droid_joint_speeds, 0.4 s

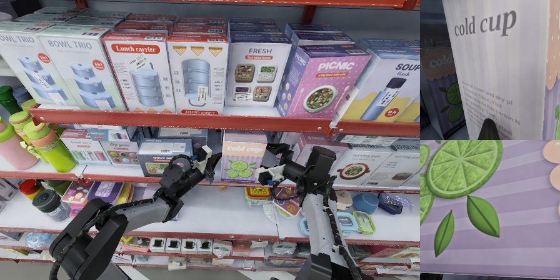R joints -19 78 58 -7 -63 -101, 379 -201 482, 67 71 -20, 30 -1 95, 88. L joints -31 94 43 61 17 3, 376 -53 479, 65 -74 19, -73 -67 -10, 0. Camera -62 -31 1005, 70 2 -72, 4 -100 2

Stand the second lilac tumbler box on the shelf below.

[-0.02, -0.22, -0.16, -0.22, -0.12, -0.13, 0.05, 0.01, -0.41, -0.32, -0.18, 0.09, -0.05, 0.99]
